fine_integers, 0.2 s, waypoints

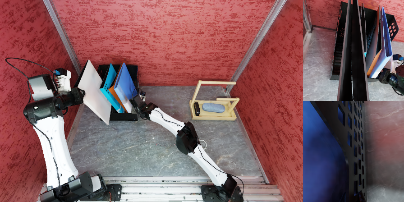R 490 150 73, 64 25 -72, 3 -95 -31, 10. L 332 376 396, 81 -12 -57, 4 -97 25, 19. Camera -110 66 895, 63 -1 -78, 0 -100 2
48969,15025,7340,-26589,1166,-9780,1036,33187,37577,39643,26027,2220,13266,1914

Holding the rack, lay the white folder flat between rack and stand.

48970,15023,7339,-26561,1181,-9772,0,29608,36977,39312,26070,2907,13470,0
